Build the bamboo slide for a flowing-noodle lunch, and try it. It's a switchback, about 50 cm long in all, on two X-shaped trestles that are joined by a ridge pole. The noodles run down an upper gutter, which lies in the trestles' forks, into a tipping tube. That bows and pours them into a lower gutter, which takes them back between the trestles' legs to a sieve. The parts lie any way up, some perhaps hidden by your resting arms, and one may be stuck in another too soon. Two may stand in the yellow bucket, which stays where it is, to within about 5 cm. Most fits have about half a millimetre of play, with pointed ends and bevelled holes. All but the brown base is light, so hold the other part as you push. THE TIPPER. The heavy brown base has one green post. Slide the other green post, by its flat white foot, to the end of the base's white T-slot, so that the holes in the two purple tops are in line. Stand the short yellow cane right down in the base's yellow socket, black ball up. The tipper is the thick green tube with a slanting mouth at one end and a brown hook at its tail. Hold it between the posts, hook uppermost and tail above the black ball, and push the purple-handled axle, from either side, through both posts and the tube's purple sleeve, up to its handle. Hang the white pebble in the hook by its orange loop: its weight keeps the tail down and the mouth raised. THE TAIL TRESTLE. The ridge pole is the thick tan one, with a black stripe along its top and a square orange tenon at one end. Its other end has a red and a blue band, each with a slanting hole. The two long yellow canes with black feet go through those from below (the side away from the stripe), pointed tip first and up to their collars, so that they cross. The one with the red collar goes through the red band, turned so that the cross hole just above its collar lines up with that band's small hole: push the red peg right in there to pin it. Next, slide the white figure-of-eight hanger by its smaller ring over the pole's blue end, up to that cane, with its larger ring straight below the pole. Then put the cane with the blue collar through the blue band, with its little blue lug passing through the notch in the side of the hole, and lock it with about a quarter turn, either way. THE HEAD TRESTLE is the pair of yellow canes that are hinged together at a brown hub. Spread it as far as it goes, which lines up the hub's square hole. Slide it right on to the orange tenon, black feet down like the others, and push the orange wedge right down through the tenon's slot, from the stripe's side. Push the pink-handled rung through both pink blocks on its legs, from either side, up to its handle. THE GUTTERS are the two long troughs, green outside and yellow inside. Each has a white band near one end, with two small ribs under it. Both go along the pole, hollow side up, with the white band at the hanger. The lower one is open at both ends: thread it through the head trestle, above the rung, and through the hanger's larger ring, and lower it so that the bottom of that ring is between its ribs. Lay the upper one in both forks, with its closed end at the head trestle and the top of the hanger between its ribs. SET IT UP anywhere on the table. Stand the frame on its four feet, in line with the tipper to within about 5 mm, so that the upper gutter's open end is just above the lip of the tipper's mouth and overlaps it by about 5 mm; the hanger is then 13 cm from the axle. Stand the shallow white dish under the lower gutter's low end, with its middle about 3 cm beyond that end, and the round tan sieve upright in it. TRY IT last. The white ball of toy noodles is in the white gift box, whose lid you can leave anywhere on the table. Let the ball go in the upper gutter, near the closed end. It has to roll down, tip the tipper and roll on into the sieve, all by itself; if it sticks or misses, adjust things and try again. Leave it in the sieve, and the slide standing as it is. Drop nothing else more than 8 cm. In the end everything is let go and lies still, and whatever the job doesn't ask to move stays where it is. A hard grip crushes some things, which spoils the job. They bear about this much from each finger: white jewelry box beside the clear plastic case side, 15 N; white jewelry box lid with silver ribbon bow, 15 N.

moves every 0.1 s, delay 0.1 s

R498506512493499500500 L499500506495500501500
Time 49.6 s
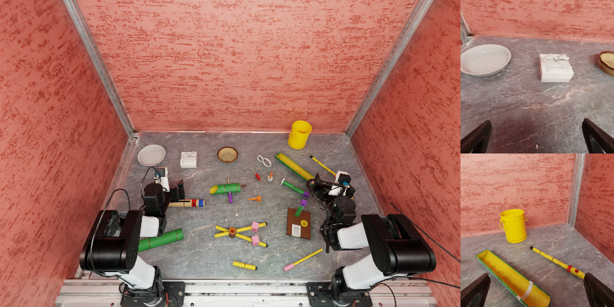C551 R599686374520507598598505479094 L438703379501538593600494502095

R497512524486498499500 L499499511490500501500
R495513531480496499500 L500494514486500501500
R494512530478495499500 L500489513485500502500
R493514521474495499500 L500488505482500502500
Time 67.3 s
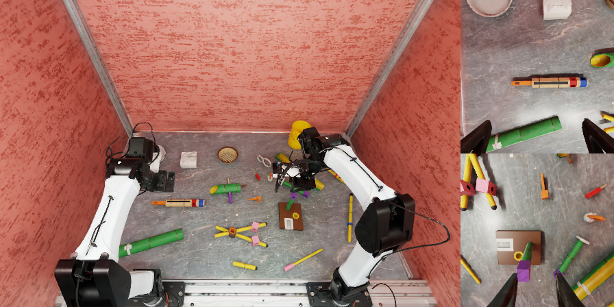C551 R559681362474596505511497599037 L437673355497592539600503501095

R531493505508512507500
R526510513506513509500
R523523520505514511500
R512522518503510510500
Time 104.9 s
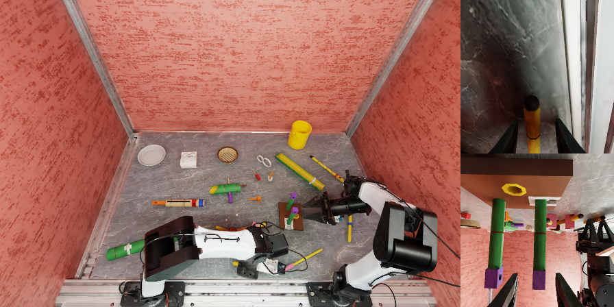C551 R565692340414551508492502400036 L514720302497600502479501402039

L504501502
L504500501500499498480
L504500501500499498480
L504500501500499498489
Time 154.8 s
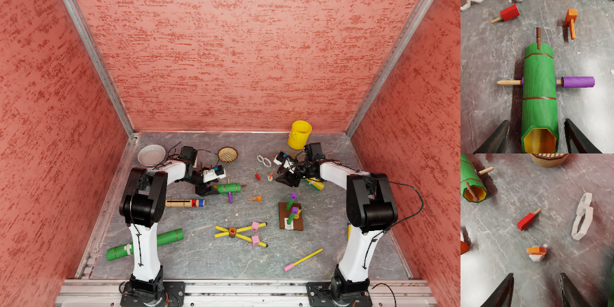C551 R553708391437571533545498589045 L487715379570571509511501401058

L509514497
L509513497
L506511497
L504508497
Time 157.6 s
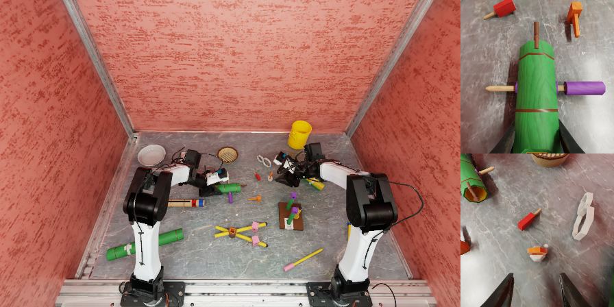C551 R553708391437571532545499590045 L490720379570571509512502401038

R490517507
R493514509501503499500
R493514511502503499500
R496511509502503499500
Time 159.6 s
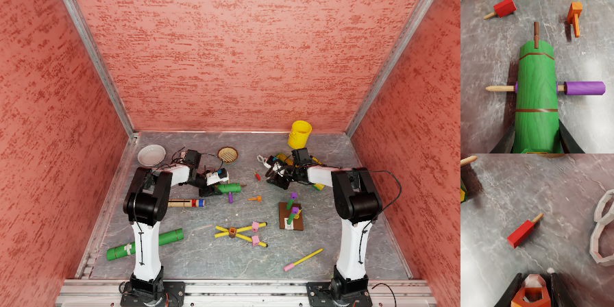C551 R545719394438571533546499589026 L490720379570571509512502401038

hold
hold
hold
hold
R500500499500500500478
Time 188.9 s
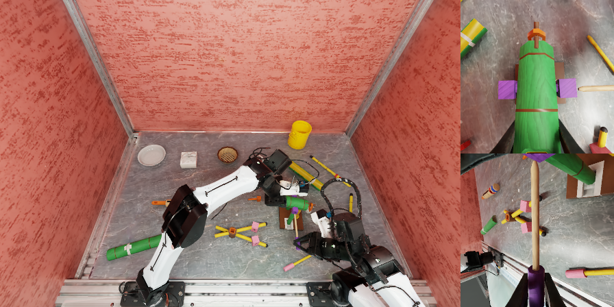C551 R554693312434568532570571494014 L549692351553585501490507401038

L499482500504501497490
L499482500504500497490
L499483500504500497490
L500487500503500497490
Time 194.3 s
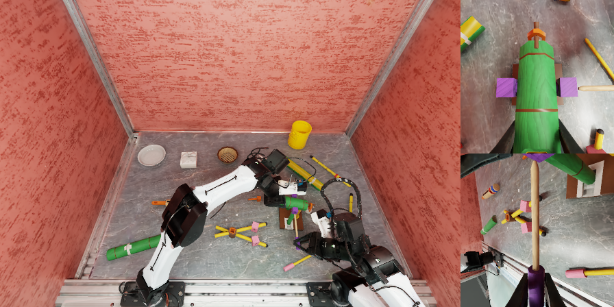C551 R554693312434568532570571494014 L549693351555584498492502400038

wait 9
R500501502
R501502504
R500502504
R499501502
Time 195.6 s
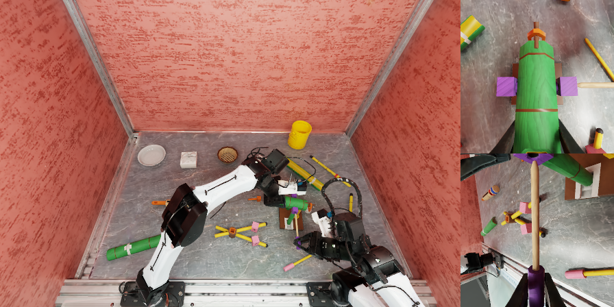C551 R555693313435568533570571492014 L549693351555584497493502400038

R497500501
R497499502501497500490
R497499503501497500490
R498499504502497500490
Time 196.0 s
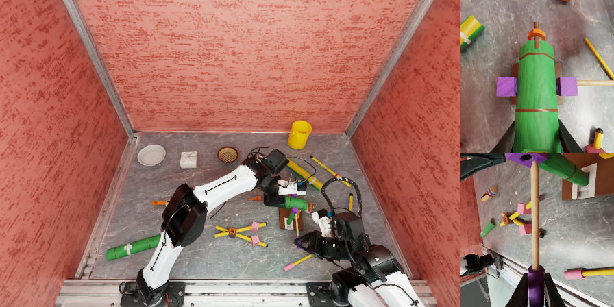C551 R555694313436569533571570491014 L549693351555584497493502400038

R498497506503497501490
R497496507503497501490
R496496506503497501490
R496495507503497501490
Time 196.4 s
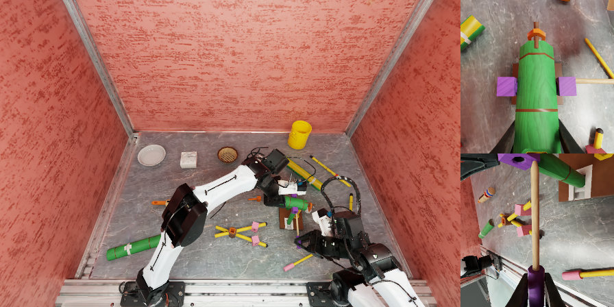C551 R556695314436570532571569489014 L549693351555584498493502400038

R496494507504497501490
R496494506504497501490
R496493506505497501490
R497493506505497502490
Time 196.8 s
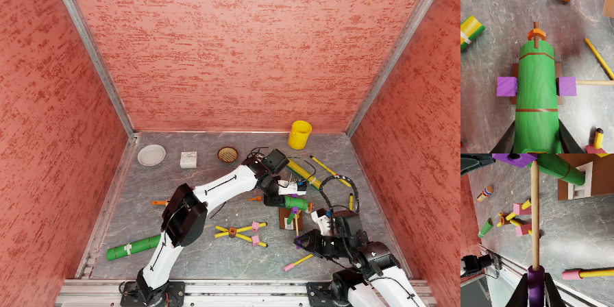C551 R556695314436571531571569489014 L549693351555584498493502400038

R497493506505497501490
R497493506505498501490
R500500500500500500490
hold
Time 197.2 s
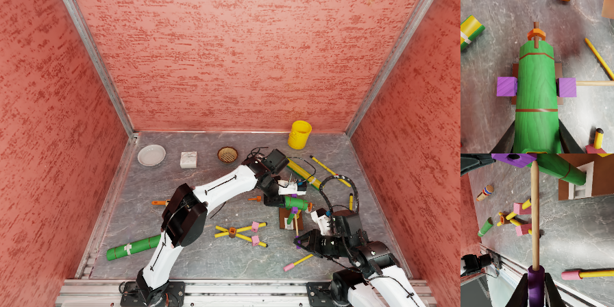C551 R556695314436571530571569490014 L549693351555584498493502400038

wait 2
R499500496
R498500491500499500490
R499500492
R499499491500501500490
R500500491500502499490
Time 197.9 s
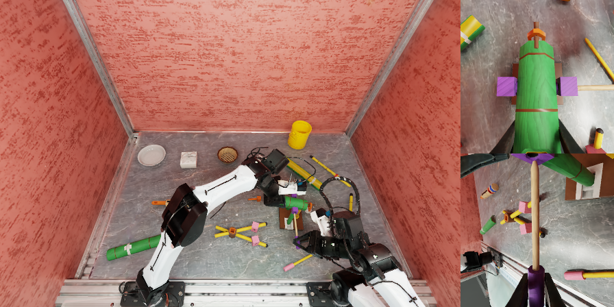C551 R555694313434569531571570494014 L549693351555584498493502400038

R500499492
R502501495498503498490
R504504500497504498490
R504503503497504498490
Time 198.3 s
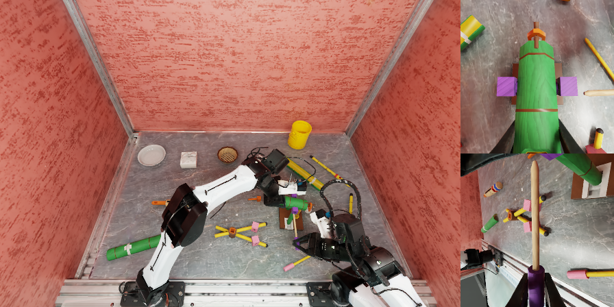C551 R554692312434567533571571497014 L549693351555584498493502400038

R504503502497503499490
R503503501497503499490
R503502499497502499490
R502502498497501499490
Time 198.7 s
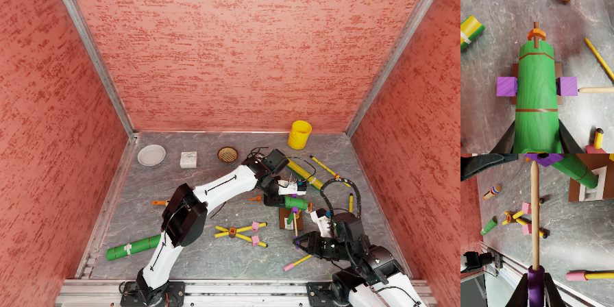C551 R554692313435568534571570496014 L549693351555584498493502400038

R502502497497501499490
R502502497497501499490
R502501497
R502502497
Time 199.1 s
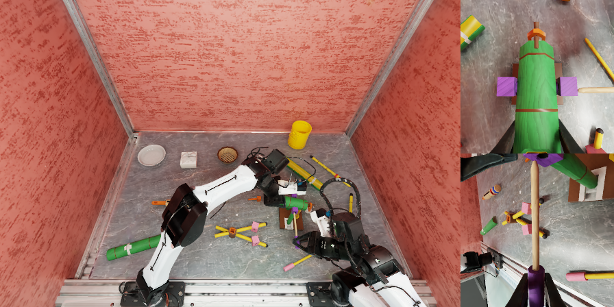C551 R554693313435568534571570496014 L549693351555584498493502400038

R502502497
R502503498
R501502499
hold
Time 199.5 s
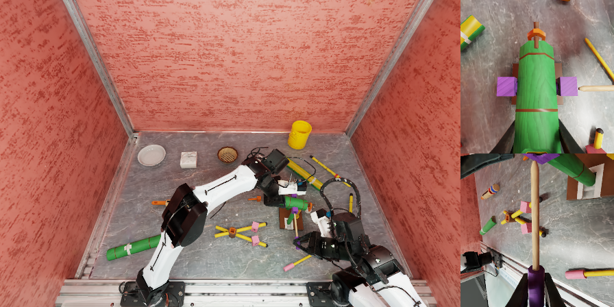C551 R554693312435569533571570494014 L549693351555584498493502400038

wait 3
R501500501
R502500503
R502500503
hold
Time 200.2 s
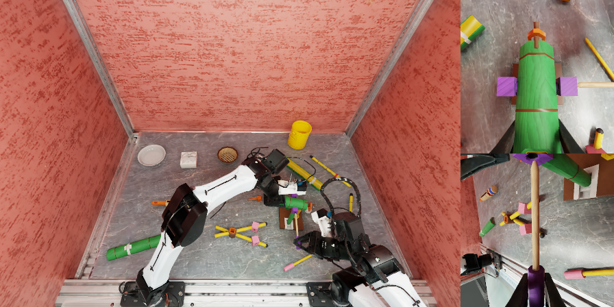C551 R555693313436570533572569492014 L549693351555584498493502400038

R498499500
R498498500502497501490
R498498501502498501490
R498498502
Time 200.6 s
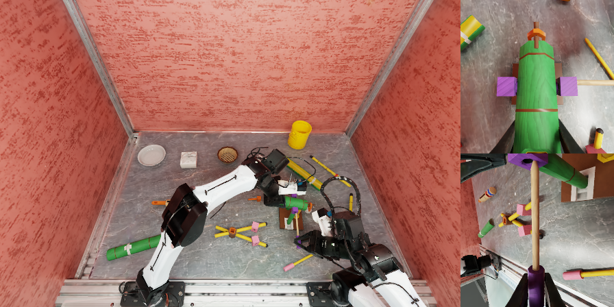C551 R556693313437570533572569492014 L549693351555584498493502400038

R498498503
R499498505
R499498506
R498497507502498501490
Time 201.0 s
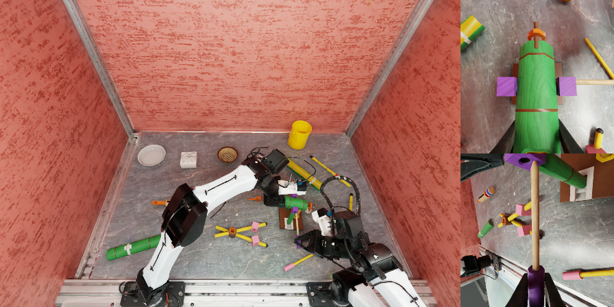C551 R556694314437570532572569491014 L549693351555584498493502400038

R498497506503498500490
R499496506504499500490
R500500500500500500490
hold
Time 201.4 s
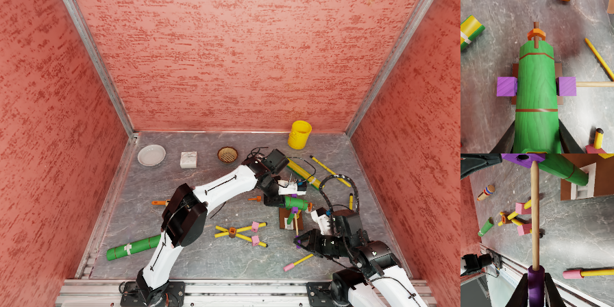C551 R555694314436571530572569490014 L549693351555584498493502400038

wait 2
R499500496
R498500493
R499500493500500500490
R498501493501500500490
R498501493
R498501494501500499490
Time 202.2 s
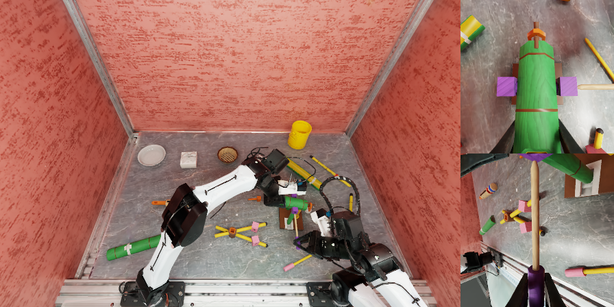C551 R554693312435569531571570493014 L549693351555584498493502400038

R501503498
R503504503500503499490
R503503504
R502503506
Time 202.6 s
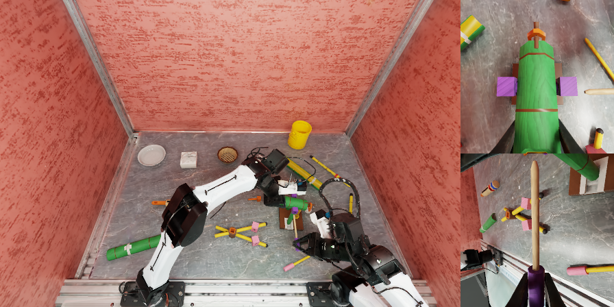C551 R554692311435569531571570494014 L549693351555584498493502400038

R502503505
R501503504
R499501502
R499501502
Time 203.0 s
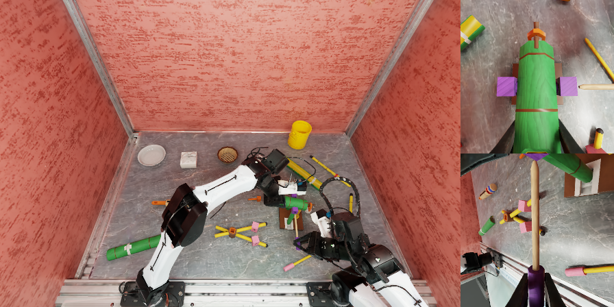C551 R555693312436570532572569492014 L549693351555584498493502400038

R499501502
R499501502
R499501502
hold
R499502500
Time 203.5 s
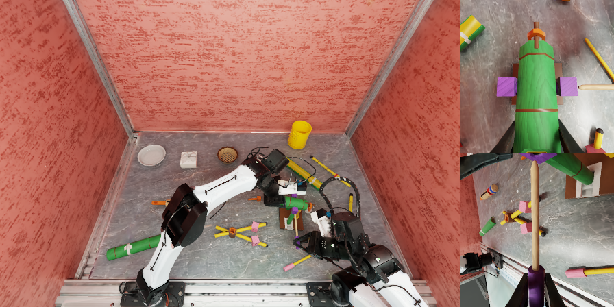C551 R554692312436569533572569493014 L549693351555584498493502400038

R500503499
R500503499
R500503499
R500502499
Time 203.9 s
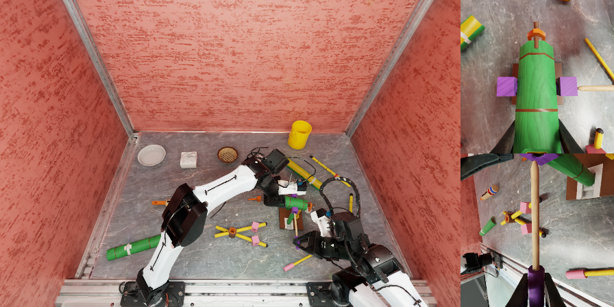C551 R554693313436569533572570493014 L549693351555584498493502400038

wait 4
R501501501
R501502503
R501502502
hold
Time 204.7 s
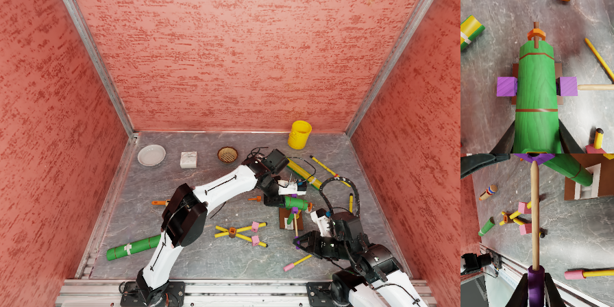C551 R555694313436570532572569493014 L549693351555584498493502400038

R499499501
R499498502
R500499503
R500499504
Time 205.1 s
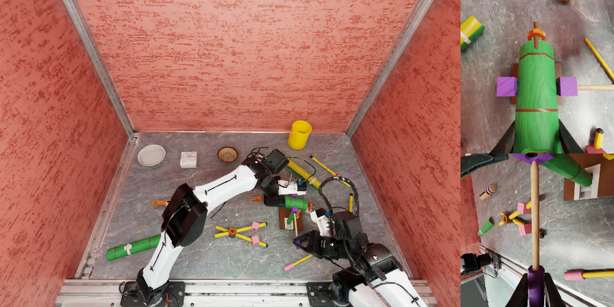C551 R555694313436570532572569493014 L549693351555584498493502400038

R500498504
R499498504
R500497505
R500497506
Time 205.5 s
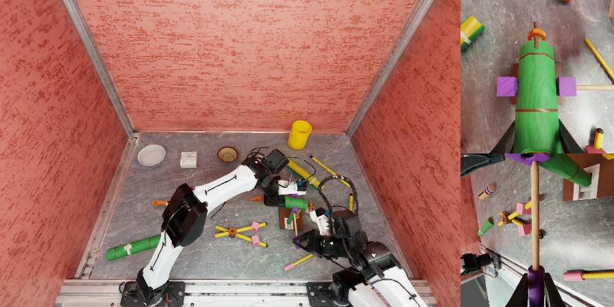C551 R555694314436570531572569492014 L549693351555584498493502400038

R500496506
R501496506
R501495506503501500490
R501495506503501500490
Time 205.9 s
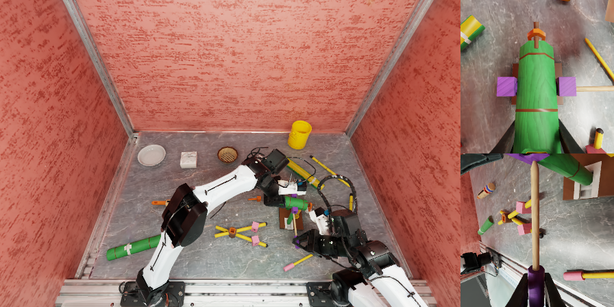C551 R554695314435570530572569492014 L549693351555584498493502400038

R500500500500500500490
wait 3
R499500496
R499499493
R499500493
R500499492500501500490
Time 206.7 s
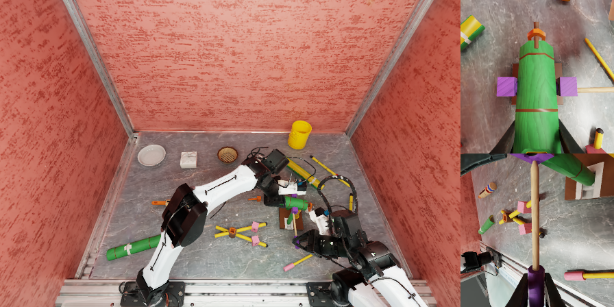C551 R554694313435569530571570494014 L549693351555584498493502400038

R500499491500503500490
R502500493499503499490
R503502496498504499490
R505505500496504499490
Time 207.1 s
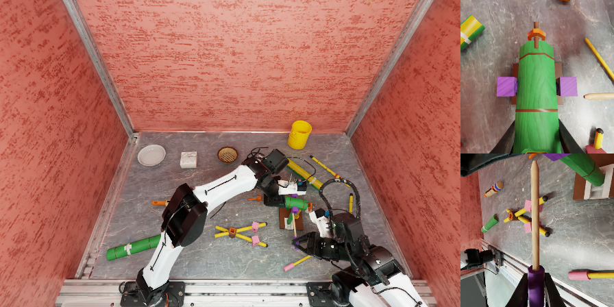C551 R553692312434567533571571498014 L549693351555584498493502400038

R504505501496503499490
R503505500496503499490
R501504498496501499490
R501502498
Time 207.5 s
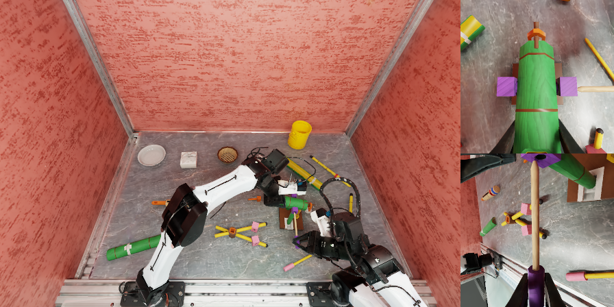C551 R554693313436569534571570494014 L549693351555584498493502400038

R501502498
R500501497
R500500497
R501500498
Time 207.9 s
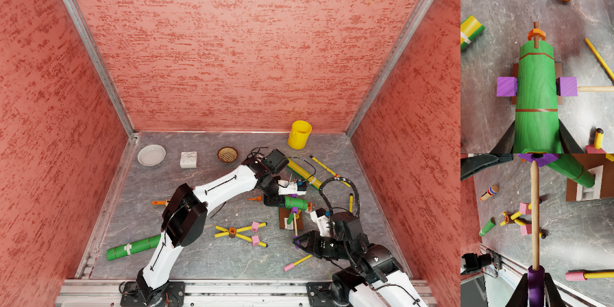C551 R554693313436569533572569494014 L549693351555584498493502400038

R501500498
R501500498
R500500498
hold
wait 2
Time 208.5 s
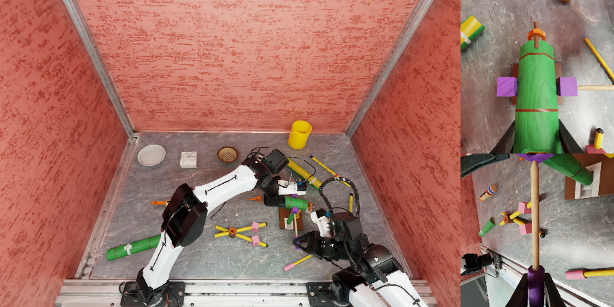C551 R554693313436570532572569492014 L549693351555584498493502400038

hold
hold
R500498501
R500497502
R500498502
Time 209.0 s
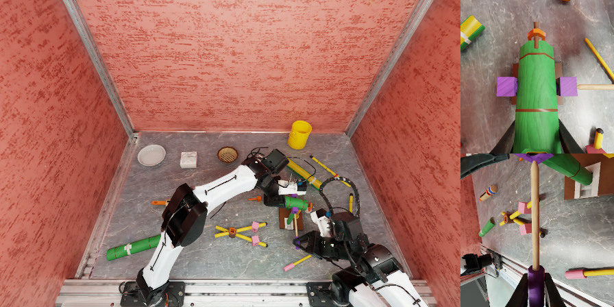C551 R554693313436570533572569492014 L549693351555584498493502400038

hold
R499501501
R500501502
R500501503
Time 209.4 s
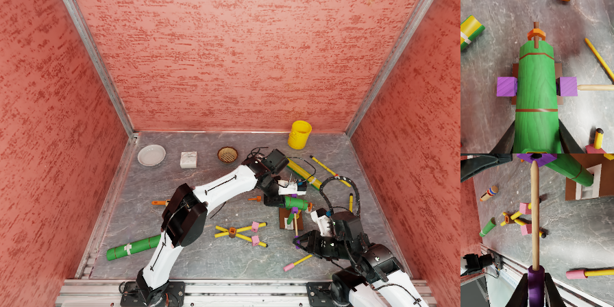C551 R554693313436570533572569492014 L549693351555584498493502400038

R500500504
R499499505
R498498505502498501490
R498497505503498502490
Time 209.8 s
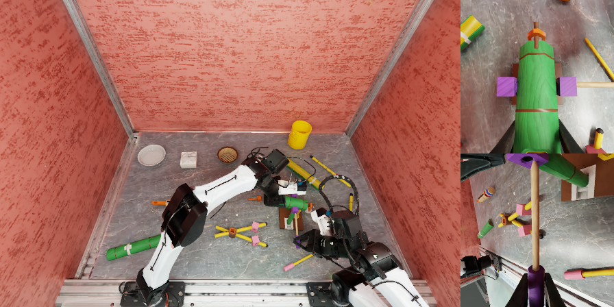C551 R555694314438571532572568490014 L549693351555584498493502400038

R498496506503498502490
R498496506504498502490
R498496506504498501490
R500500500500500500490
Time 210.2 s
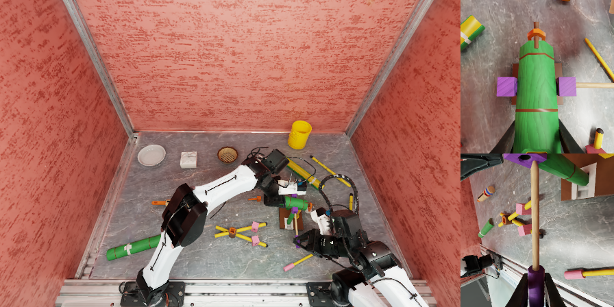C551 R555694314437571531572569489014 L549693351555584498493502400038

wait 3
R500499500
R499499500501499500490
hold
R499499501
R499499501
R499499501502499500490
R498499501
R498498502
R498498502503499500490
R499498503
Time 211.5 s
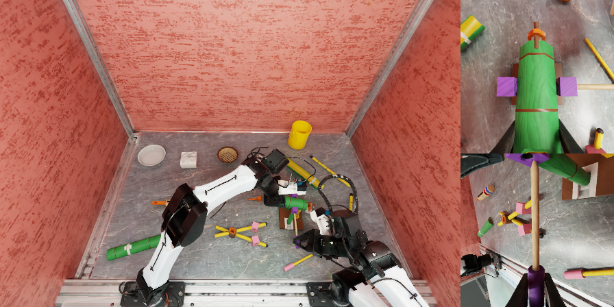C551 R555694313437571531572568490014 L549693351555584498493502400038

R499498502
R499498502
R499498502
R499498502
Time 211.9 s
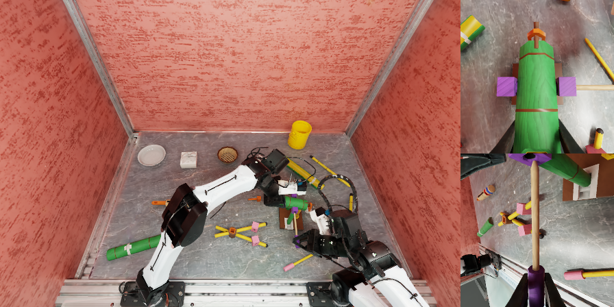C551 R555694314437571531573568491014 L549693351555584498493502400038

R499498502
R499498502
R499498502
R500498502
R500499502
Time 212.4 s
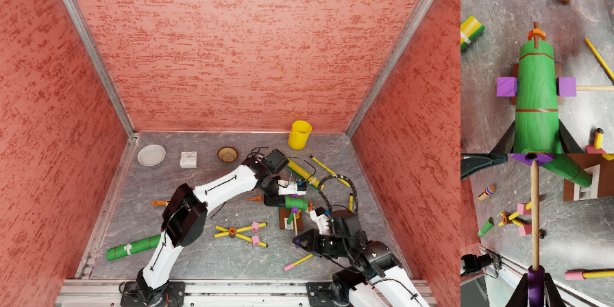C551 R554693314437571531572569491014 L549693351555584498493502400038

R500499502
R499499502
R499499502
R499499502
R500499502
R500499502
R499499502
R499499501
hold
R500499502
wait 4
R499498501
R499498500
R499497500
R499496501
R500496502
R500496503
R500496503
R500497503
R501497504
R501497505
